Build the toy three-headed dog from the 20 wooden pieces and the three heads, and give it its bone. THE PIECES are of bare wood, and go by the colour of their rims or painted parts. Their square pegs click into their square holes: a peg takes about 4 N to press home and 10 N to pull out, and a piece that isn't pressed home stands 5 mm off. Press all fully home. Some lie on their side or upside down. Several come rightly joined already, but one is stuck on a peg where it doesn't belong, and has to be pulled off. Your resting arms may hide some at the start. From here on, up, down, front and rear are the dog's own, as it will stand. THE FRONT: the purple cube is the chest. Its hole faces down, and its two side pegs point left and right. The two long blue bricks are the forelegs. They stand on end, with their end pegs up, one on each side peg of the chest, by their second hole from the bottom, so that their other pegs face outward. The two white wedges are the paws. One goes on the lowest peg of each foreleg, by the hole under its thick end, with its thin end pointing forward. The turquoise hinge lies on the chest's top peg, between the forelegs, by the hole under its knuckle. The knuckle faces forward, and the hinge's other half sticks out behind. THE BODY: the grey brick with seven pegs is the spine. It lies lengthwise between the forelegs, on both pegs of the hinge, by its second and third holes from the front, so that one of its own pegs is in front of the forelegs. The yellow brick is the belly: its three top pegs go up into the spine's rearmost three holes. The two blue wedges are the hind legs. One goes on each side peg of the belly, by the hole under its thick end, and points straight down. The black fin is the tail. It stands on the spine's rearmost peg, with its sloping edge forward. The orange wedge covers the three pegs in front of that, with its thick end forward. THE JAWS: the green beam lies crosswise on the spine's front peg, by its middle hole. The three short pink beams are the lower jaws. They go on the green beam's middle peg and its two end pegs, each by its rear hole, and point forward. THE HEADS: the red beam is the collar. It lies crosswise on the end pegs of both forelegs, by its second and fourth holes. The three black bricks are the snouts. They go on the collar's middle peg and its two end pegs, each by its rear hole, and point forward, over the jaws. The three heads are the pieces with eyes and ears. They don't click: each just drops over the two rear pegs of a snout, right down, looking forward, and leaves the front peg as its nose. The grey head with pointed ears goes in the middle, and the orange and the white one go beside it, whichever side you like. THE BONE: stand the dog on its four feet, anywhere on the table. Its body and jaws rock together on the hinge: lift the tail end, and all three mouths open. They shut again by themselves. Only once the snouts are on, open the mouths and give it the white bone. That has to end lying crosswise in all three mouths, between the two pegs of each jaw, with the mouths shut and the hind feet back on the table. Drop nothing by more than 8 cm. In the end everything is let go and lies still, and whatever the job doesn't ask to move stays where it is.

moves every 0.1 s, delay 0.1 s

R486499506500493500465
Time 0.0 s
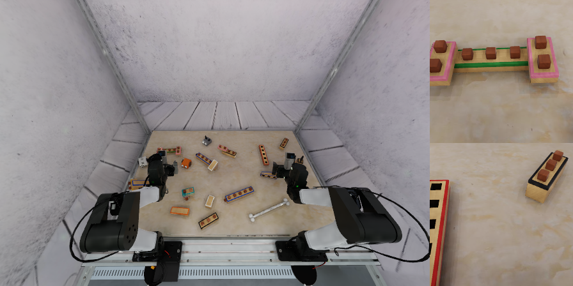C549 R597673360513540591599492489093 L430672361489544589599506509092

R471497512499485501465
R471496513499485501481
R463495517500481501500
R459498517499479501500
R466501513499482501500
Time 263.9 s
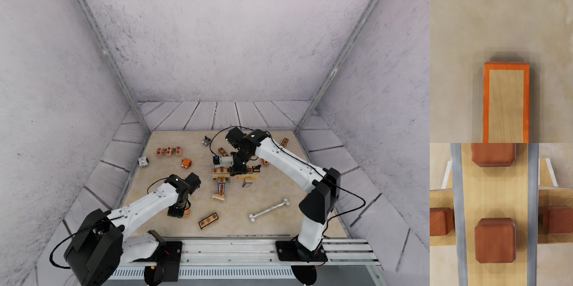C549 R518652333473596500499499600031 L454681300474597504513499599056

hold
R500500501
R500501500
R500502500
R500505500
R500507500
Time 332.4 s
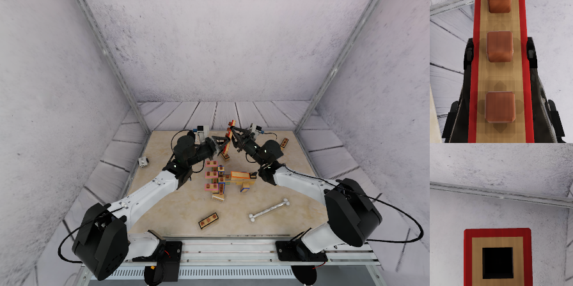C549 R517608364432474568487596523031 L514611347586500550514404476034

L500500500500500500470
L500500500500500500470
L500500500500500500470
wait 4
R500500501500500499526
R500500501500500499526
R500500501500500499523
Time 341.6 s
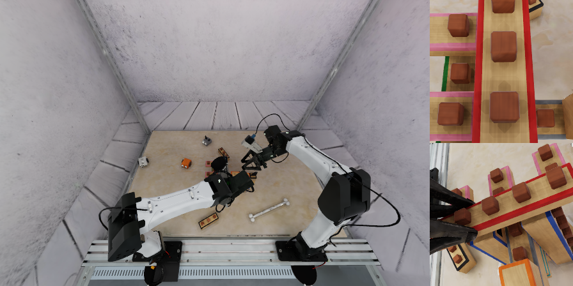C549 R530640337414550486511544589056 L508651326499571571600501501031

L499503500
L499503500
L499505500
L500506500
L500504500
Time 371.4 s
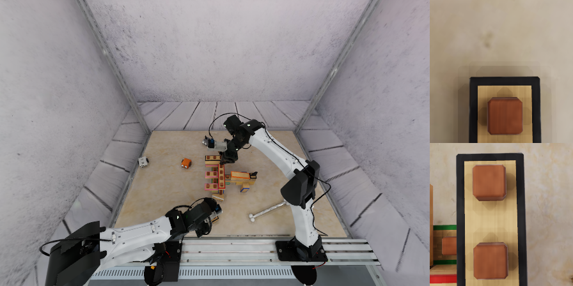C549 R506648350452588502501498600057 L492691289544587523547500412031

R521466491501502502500 L503466503501502498490
R532462485502504503500 L507448507503503496490
R539473475502506503500 L508440510505506494490
R538475471505507504500 L505444508506508494490
R533479471508507506500 L500452504506510496490
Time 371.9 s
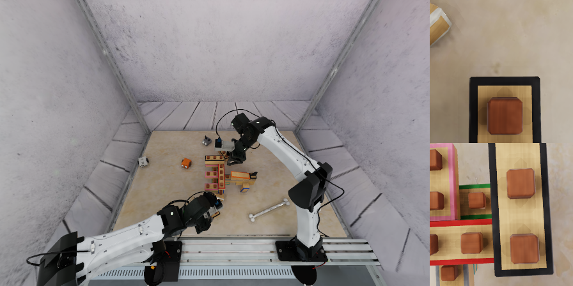C549 R517643344455590500504503600057 L494677291549583525545500411031

R527483478510508507500 L498454502507511497490
R527488483510509507500 L499451502508511496490
R527490485510510507500 L499448502509511495490
R528490484510510507500 L501449505508512498490
R528489483510510507500 L502450509506513500490
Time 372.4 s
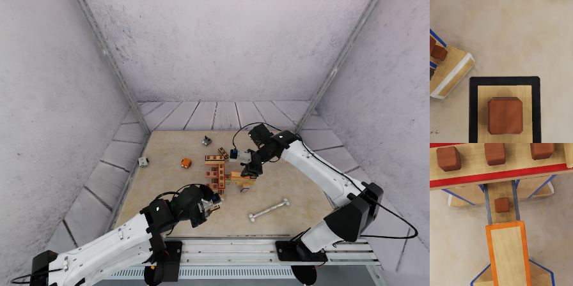C549 R531644330455589506513500599057 L493660294556578527536506407031

R527489483510510506500 L504452511505513502490
R527490482510510506500 L508458516503514504490
R528492481509510505500 L510465519500515506490
R529494481509510505500 L512467522499514507490
R530494481509510505500 L511471526498514506490
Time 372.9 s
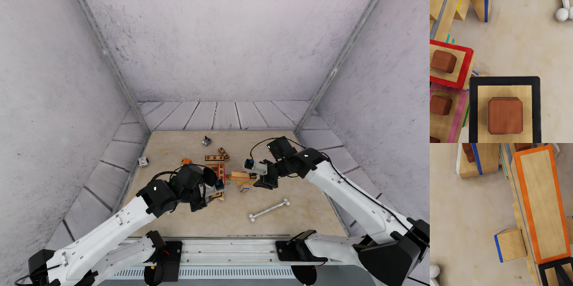C549 R544645319455588516524495597057 L495644303555580523525511404031

R530496480508509505500 L511476528497514505490
R529496479508509505500 L509481530496514505490
R529498477507508504500 L507488531494513504490
R528499475506507504500 L505492530494513503490
R525500476505506503500 L503495526494511502490
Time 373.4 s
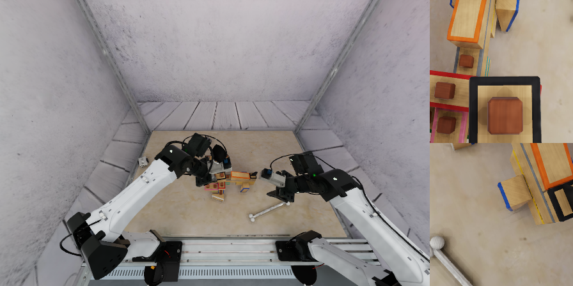C549 R558646310456585528537489592057 L499637319550585513513508401031

R517500480504503504500 L502495517495510501490
R506498487502500504500 L502499510495508500490
R499497493502498504500 L502502505496507499490
R495495496502497504500 L502505505496506498490
R495495498503498504500 L503505505497505498490
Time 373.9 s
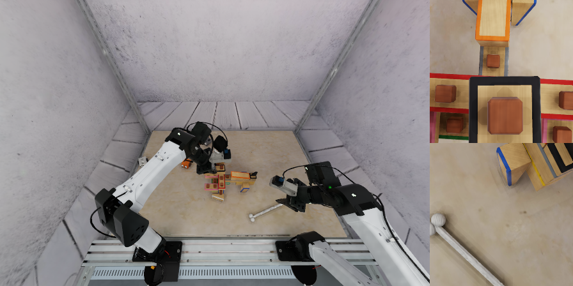C549 R565647304458585533542486590057 L499639328548588505505503400031

R495495499503499504500 L503502505498504497490
R495495500503499504500 L504500505499503497490
R496496500503499503500 L504499505499503497490
R497497501502499503500 L505499506499503497490
R498497502502500502500 L505500507499503497490
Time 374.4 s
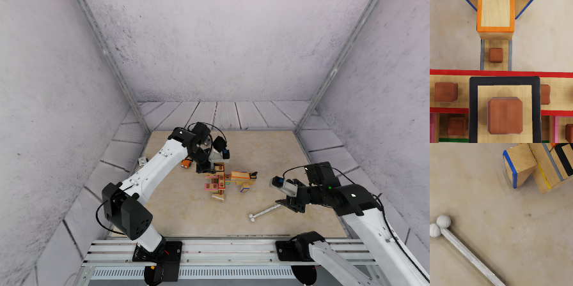C549 R564647303456584532541488590057 L498642330547588501502500400031

R499497503 L505497505499502497490
R499499502 L505495503500502497490
L506493501500502496490
L506493501500501496490
L505493501500501497490
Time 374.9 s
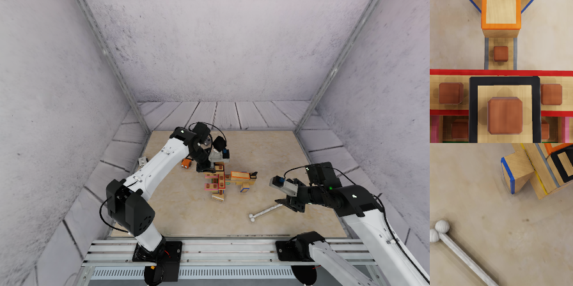C549 R564646304454583533541487590057 L498644332547588500501499400031

L505493501500501497490
L505494501
L503498500
hold
hold
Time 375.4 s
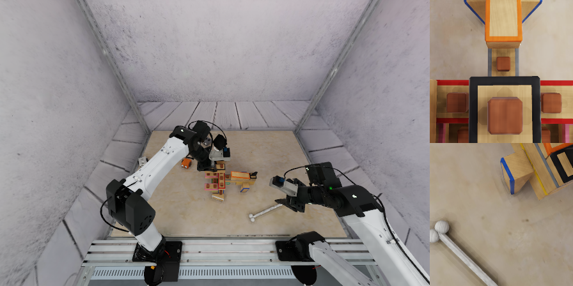C549 R564646304454583533542487590057 L500642332550587500501500400031

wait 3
L499502500501500500490
L499504501502501500490
L499506501
L499507501
L499506500
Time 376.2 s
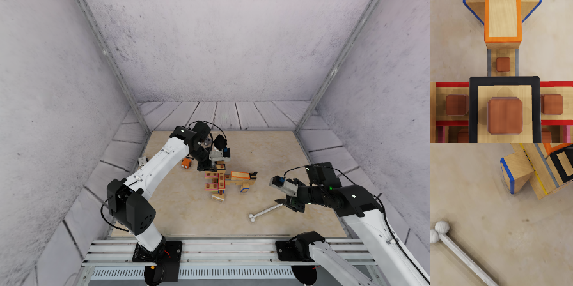C549 R564646304454583533542487590057 L500643332550587500500500400031

L499505500
L499504500
L499504500
L499504499
L499503499
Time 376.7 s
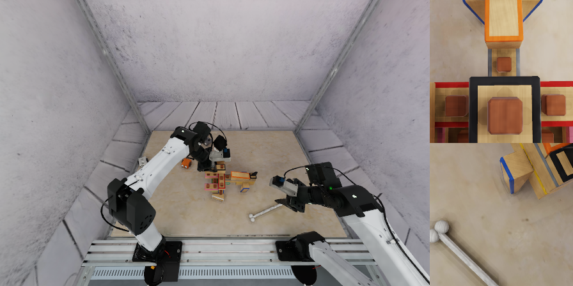C549 R564646304455583533542487590057 L500644333550587500499500400031

hold
L499498500
L499497500
L499497500
L499497500
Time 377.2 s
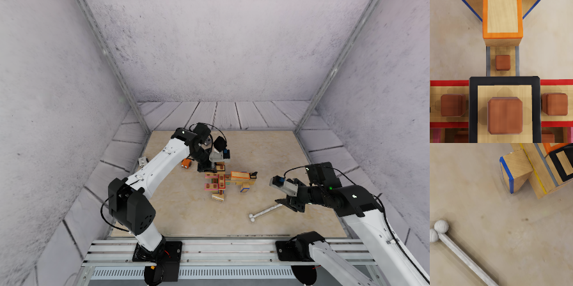C549 R564646304455583533542487590057 L500645333550587499499500400031

L499497500
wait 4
L501500499
L502501498
L501501498
L501501498
L501502499
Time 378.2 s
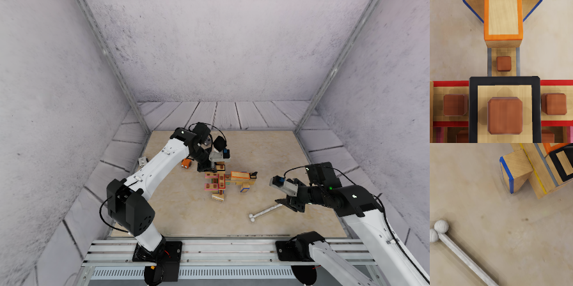C549 R564646304455583533542487590057 L500644332550586500499501400031

L501503499
L501504499
L501503499
hold
L501501500
hold
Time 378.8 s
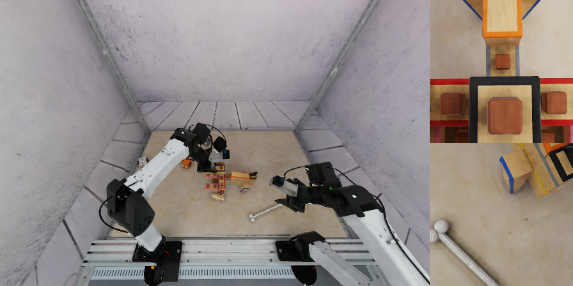C549 R564646304455583533542487590057 L500645332550587500500501400031

hold
L501501500
L501502500
L500503500
L500504500
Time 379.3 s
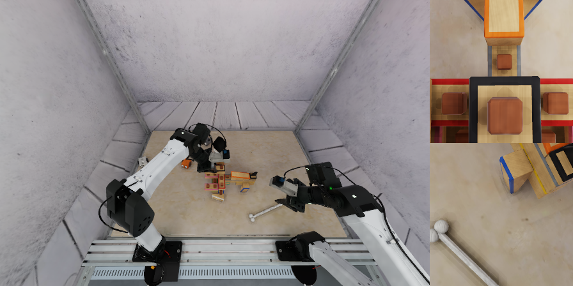C549 R564646304455583533542487590057 L500645332550587501500501400031

L500505500
L500505500
L500503500
L500502500
L500502500
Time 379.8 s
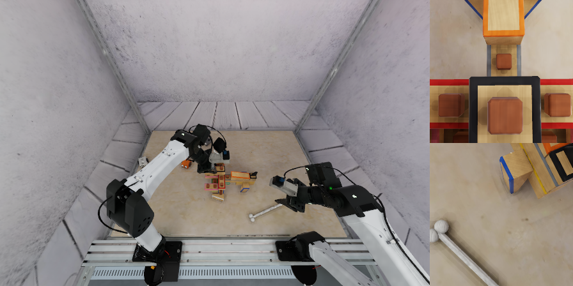C549 R564646304455583533542487590057 L500646332550587501500501400031

L500502500
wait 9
L498514499498500502490
L496524498497500504490
L494528498497500505490
L494526498496500506490
L493529497495500507490
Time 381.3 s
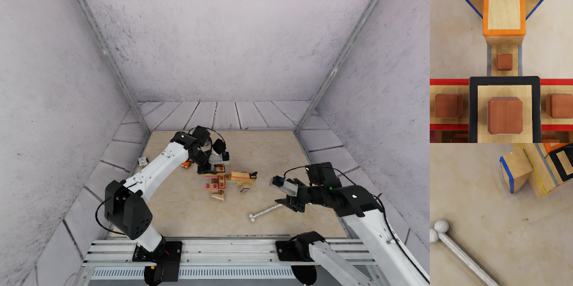C549 R564646304455583533542487590057 L500647332551586502501502400031

L493528498494500507490
L494528498494501507490
L498513499496501505490
L501499501498502502490
L500500501498502503490
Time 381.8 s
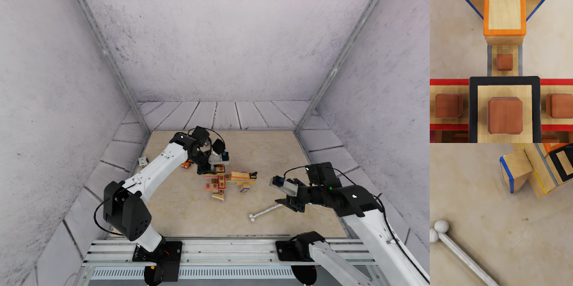C549 R564646304455583533542487590057 L500647332552585502501502400031

L501500501499502502490
hold
hold
hold
L500500501500501502527
L500500501500501501527
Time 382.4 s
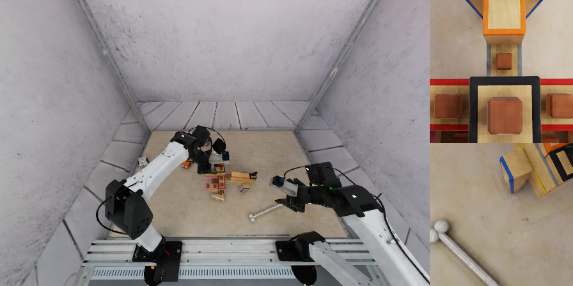C549 R564646304455583533542487590057 L500647332551586501501501400032

L500500501500501501523
hold
L501498500
hold
R490488517499503500500 L493487500
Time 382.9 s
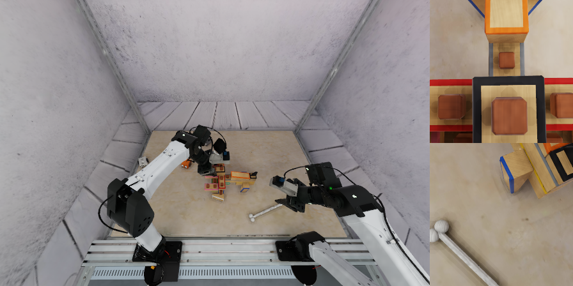C549 R564646304455583533542487590057 L500648333550587501500502400056

R480476533498507501500 L486475501
R474473545499510501500 L479468502501496499500
R475478551500514502500 L473470502501493498500
R478485548501515502500 L469473500500491498500
R486485535504512502500 L477477496500493498500
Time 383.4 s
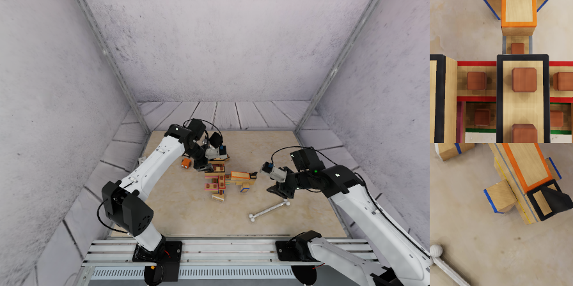C549 R556642315458586530547493588057 L495640335550587504503503400056

R484487537505512503500 L478478498503491496500
R482490539504512502500 L476484500504489495500
R476492547503512502500 L471488503505485494500
R482491538504510503500 L478492503503487495500
R482494538504510503500 L481494506504487495500
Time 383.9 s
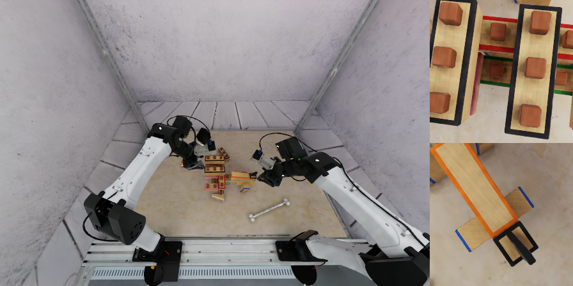C549 R549642327462586533557494582057 L484635335550586513516506401056

R481495539504511503500 L480495509505486494500
R475498547504511503500 L472497510506483494500
R481498537504509503500 L479494508506486494500
R482500537504509503500 L481493509507487494500
R480501538504510503500 L479495511507486494500
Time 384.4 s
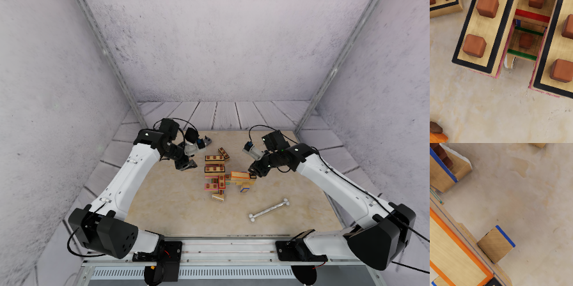C549 R544646338465587535566496575057 L476634337550583525531509405056

R475504545504510503500 L473498512507483494500
R480503536504508503500 L480496510506487495500
R482505535505508503500 L481495510507487494500
R481506537505509503500 L478497511508486494500
R476510543505510503500 L471500511508483494500
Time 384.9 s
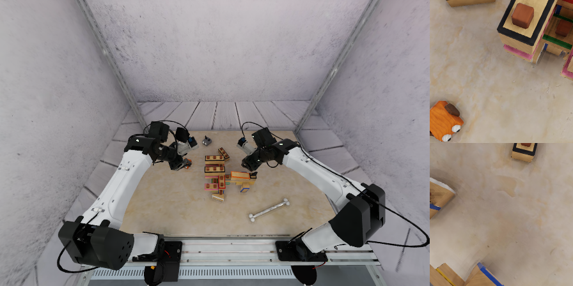C549 R537652350468588537573498568057 L466636340547580538548513413056

R480507535505508503500 L480497510507487495500
R481509534504508503500 L480496512508487495500
R481509536505508503500 L478498513508486494500
R477514542505509503500 L470502512508482494500
R482511533504507502500 L479499510508487495500
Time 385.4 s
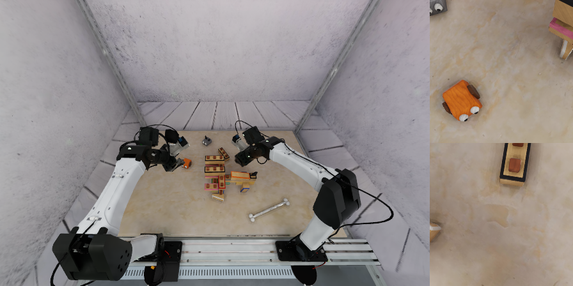C549 R532659359471588538578499562057 L458638343543577548561514422056

R482514531504507502500 L479497511509487495500
R481514533505508503500 L476498513510486495500
R478519538505508503500 L470502514510483495500
R482515530504506502500 L478499511508487496500
R484518529504506502500 L478499512509487496500
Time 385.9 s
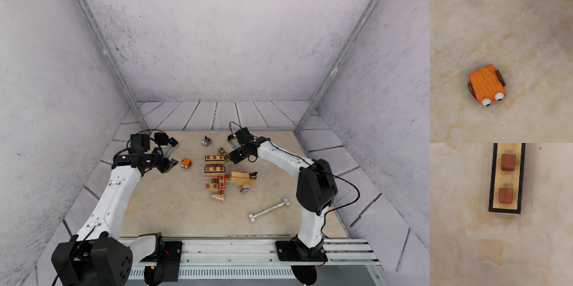C549 R527669368473588539583500556057 L449642345537573558574515434056

R484519529505507503500 L474499513510485496500
R480525534505507503500 L468504513510482496500
R484519527504506502500 L475500511509486497500
R488508519504504502500 L472501514511484497500
R492496513505502502500 L466504515512481496500
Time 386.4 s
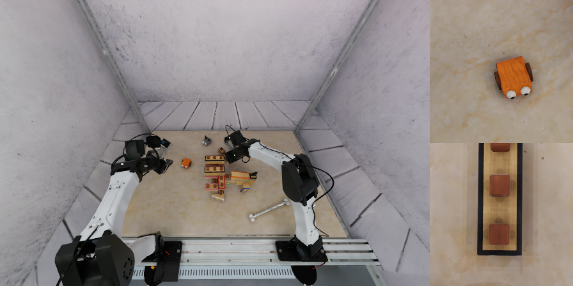C549 R523681375476589538586501551057 L440646348530569566584515447056

R492490513506502502500 L467505514511482496500
R493490512506501502500 L464505515512480496500
R493491512506501502500 L462504518513480497500
R494494510505501501500 L464506516512481497500
R496497506503501501500 L462509516512480497500
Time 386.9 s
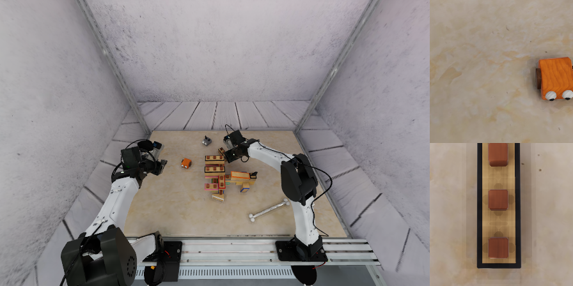C549 R522679377475587542587501550057 L429652351518563576593514467056

R498500503 L460511517513479497500
R500503501 L462510515512481497500
R501504499 L460510515512480497500
R501504499 L459509516513479497500
R501503499 L461508515513480498500
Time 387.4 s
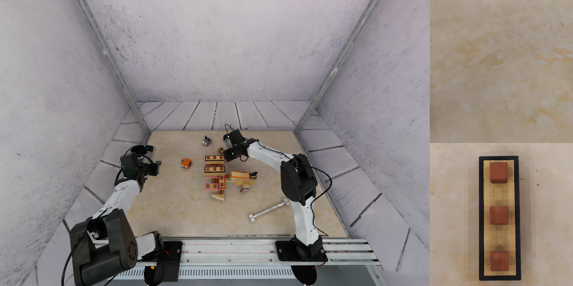C549 R521678379475586544587500549057 L418662355503558581599511488056

R501503499 L460511513513479498500
R501502499 L459511513514479498500
L459510513514480498500
L459511512514479498500
L459509511515479499500
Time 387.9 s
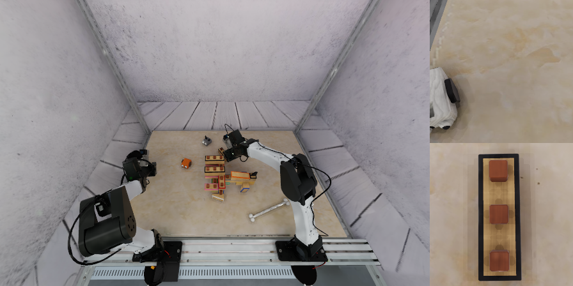C549 R521679379475586544587500549057 L405673359487554583599507511056

L461508510515480500500
L468502507513484500500
L472498505513486501500
L476496504512488501500
L478499503511489501500
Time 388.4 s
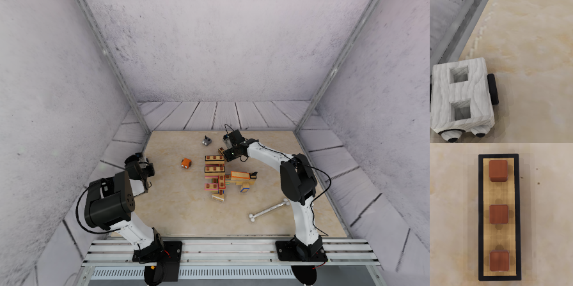C549 R521679379475586544587500549057 L396682363474549583596504528056

L481500501509490500500
L482497501509491500500
L483494501509492501500
L484494501508492501500
L485494502508493501500
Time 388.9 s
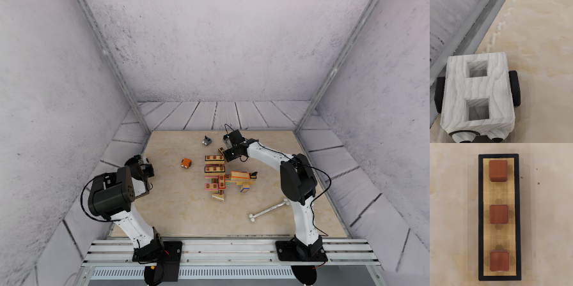C549 R521679379475586544587500549057 L393686363469547583594501534056

L485494502508493501500
L485493502508493501500
L487490502507494501500
L488487502507495502500
L489486501507496502500
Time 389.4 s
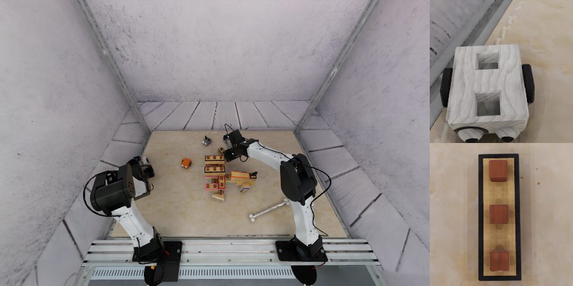C549 R521679379475586544587500549057 L391689364466546582593500538056

L490487501506496502500
L490489500506496501500
L492491500505497501500
L495493500504498501500
L498497500
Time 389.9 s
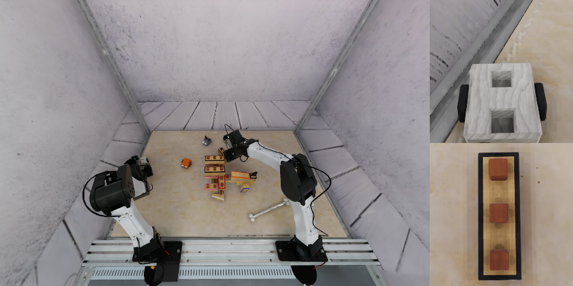C549 R521679378475586544587500549057 L388686364463541583591500541056

hold
L501503498
L501504498
L501503498
L501503498
L501503498
L501503498
L501503498
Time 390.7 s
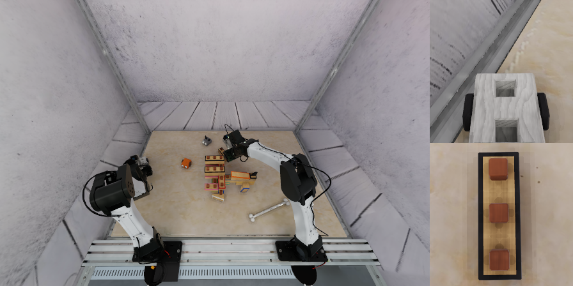C549 R521679378475586544587500549057 L388685365462539584591500541056

L501502499
hold
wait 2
R497510505 L500503506499500499527
R495520510 L500505511499500499527
R494520510 L500505512499500500514
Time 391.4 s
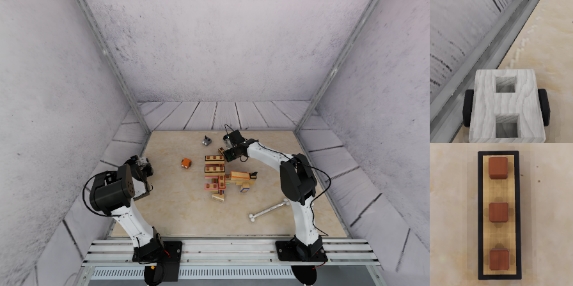C549 R521680378475587543587500549057 L388686364462541583591500541076

R492517514 L497503517
R490507518504500502500 L494502520
R489497519506500503500 L495501519
R489498519506500503500 L496501518
R490499517505500503500 L498501516
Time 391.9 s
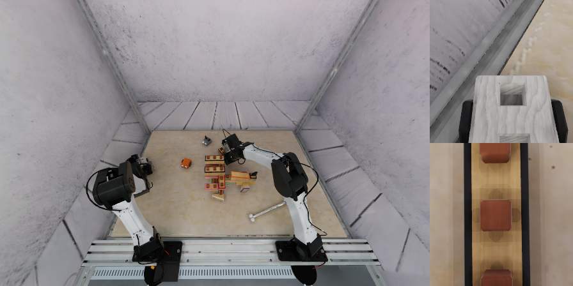C549 R520690380477589540587500549057 L385689369461542582591500542083

R490500517505500503500 L497500517
R492498514505500503500 L499499514
R493494512504500502500 L500499512
R493491511505500502500 L500499512
R493491511504500502500 L499500514
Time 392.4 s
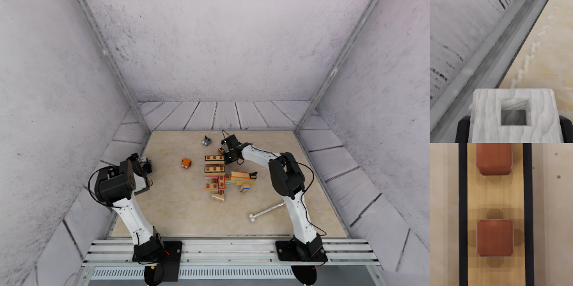C549 R519693381477588540587500549057 L384691372461542582591500542083

R495492510504500502500 L499500515
R495492509504500502500 L500499514
R496493507503500502500 L501499510
R497495506 L502498508
R498496504 L503497507
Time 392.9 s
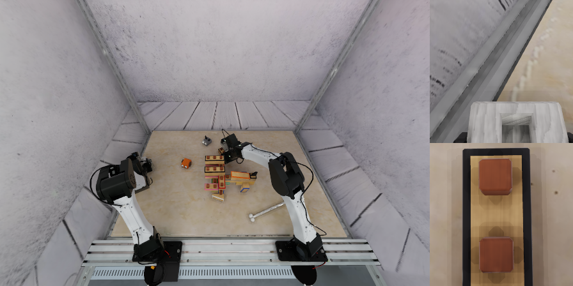C549 R518691383476587543587500549057 L382692374461542582590500543083

R499499502 L503497507
L503497507
R501502499 L503497507
R500502499 L502497506
L501498504
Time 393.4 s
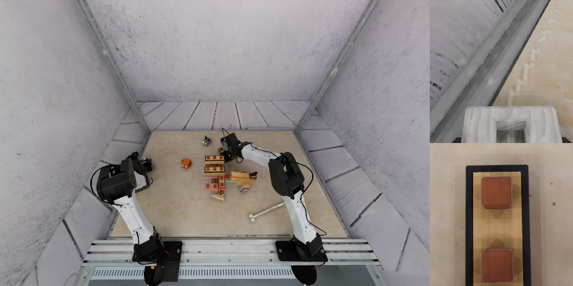C549 R518690384475586544587500549057 L383692375462541583591500542083

hold
hold
hold
hold
hold
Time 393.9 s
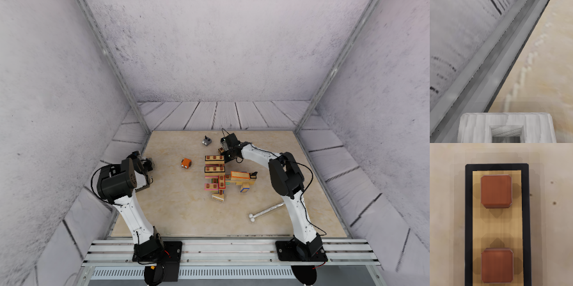C549 R518691384475586544587500549057 L383691376462541583591500542083

hold
R501500499500500500460 L500499500501500500460
R501500499500500500460 L500499500501500500460
R501500499500500500461 L500499500501500500460
R500500499500500500470 L500499500501500500460
R500500499500500500470 L500499500500500500460
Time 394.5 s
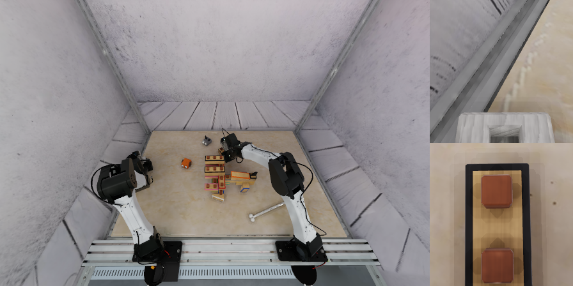C549 R518691384475586544587500549031 L383691376462541583591500542058

R501500499500500500470 L500499500500500500460
R500488499 L501487500
R500476499501499499490 L501475500
R498454496502495499490 L507463493494500496490
R496432494504490500490 L512451487490500494490
R494420493507487501490 L515453483487499493490
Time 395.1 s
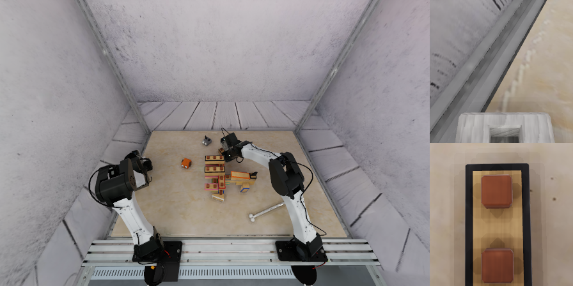C549 R518689383476588542586500551031 L384688375463546581591499542058

R494429495508489502490 L511471487490499495490
R494433493509488502490 L511492483486499493490
R495441490507487501490 L512504478482499491490
R495440487507485500490 L515497476482499491490
R494432486509484501490 L515482480485499493490
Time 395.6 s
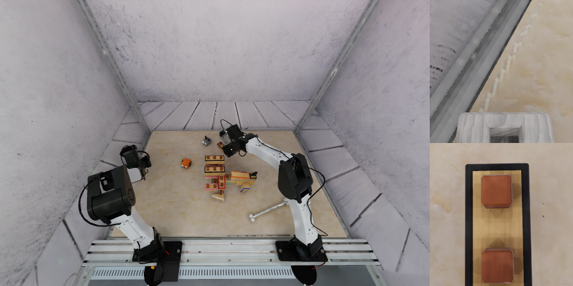C549 R517671382471585544579495561031 L389680370467561573590498543058

R494426485511484502490 L515478481486499493490
R495424482511483502490 L515483478485499493490
R496427480511483502490 L516489475483498492490
R496430478511483501490 L517491472482498492490
R497434474510483501490 L518491473482499492490
